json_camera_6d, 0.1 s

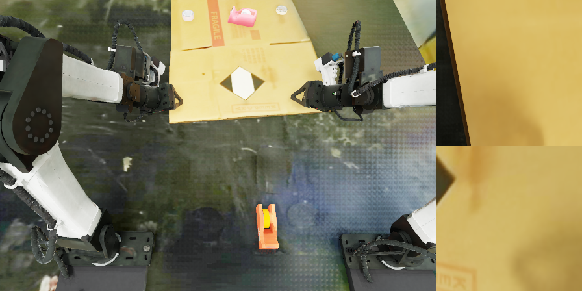R 241 -139 697, -51 -12 85, 85 9 52, 46. L -135 -127 707, 43 -4 90, 89 -12 -43, 46. Camera 596, 2 -46 -89
{"right": {"position": [0.241, -0.139, 0.697], "rotation": [0.143, -0.988, -0.054, 0.849, 0.095, 0.520], "gripper": 0.046}, "left": {"position": [-0.135, -0.127, 0.707], "rotation": [-0.127, -0.992, 0.013, 0.892, -0.120, -0.435], "gripper": 0.046}}

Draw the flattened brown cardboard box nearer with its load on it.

{"right": {"position": [0.257, -0.084, 0.683], "rotation": [0.179, -0.984, 0.008, 0.865, 0.161, 0.476], "gripper": 0.045}, "left": {"position": [-0.120, -0.089, 0.683], "rotation": [-0.094, -0.995, 0.029, 0.865, -0.096, -0.493], "gripper": 0.046}}
